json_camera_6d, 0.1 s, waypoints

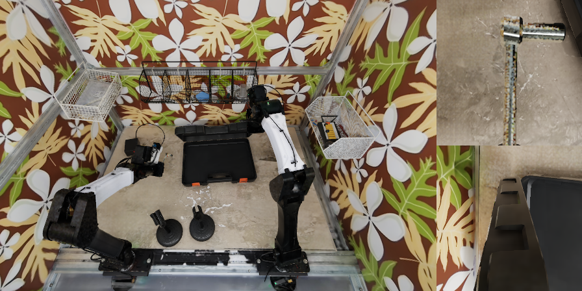R 150 -91 849, 0 11 99, 7 99 -11, 36. L -285 106 931, 15 6 99, 98 15 -16, 18. Camera 889, -2 -62 -79
{"right": {"position": [0.150, -0.091, 0.849], "rotation": [0.998, -0.068, 0.011, 0.069, 0.992, -0.106], "gripper": 0.036}, "left": {"position": [-0.285, 0.106, 0.931], "rotation": [0.154, -0.987, 0.035, 0.977, 0.147, -0.155], "gripper": 0.018}}

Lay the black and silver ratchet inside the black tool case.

{"right": {"position": [0.150, -0.091, 0.849], "rotation": [0.998, -0.069, 0.011, 0.069, 0.992, -0.106], "gripper": 0.000}, "left": {"position": [-0.266, 0.124, 0.928], "rotation": [0.156, -0.986, 0.052, 0.979, 0.148, -0.142], "gripper": 0.000}}
